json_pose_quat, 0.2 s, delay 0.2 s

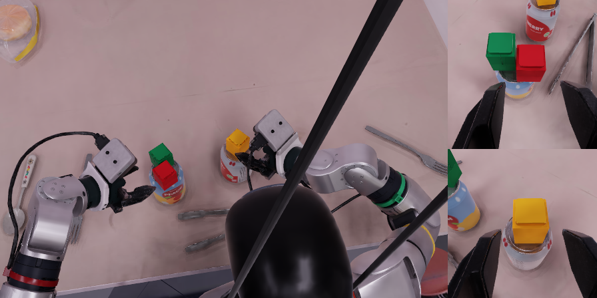R 318 -43 133, 69 51 -52, 60 -80 1, 53. L 279 158 155, 37 -69 -62, -87 -49 2, 47. Camera -105 94 906, 48 -10 -87, -20 -98 0
{"right": {"position": [0.318, -0.043, 0.133], "rotation": [0.154, -0.825, -0.277, -0.467], "gripper": 0.053}, "left": {"position": [0.279, 0.158, 0.155], "rotation": [0.228, 0.778, -0.453, 0.371], "gripper": 0.047}}

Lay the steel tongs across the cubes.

{"right": {"position": [0.313, -0.065, 0.139], "rotation": [0.063, -0.809, -0.357, -0.463], "gripper": 0.054}, "left": {"gripper": 0.049}}
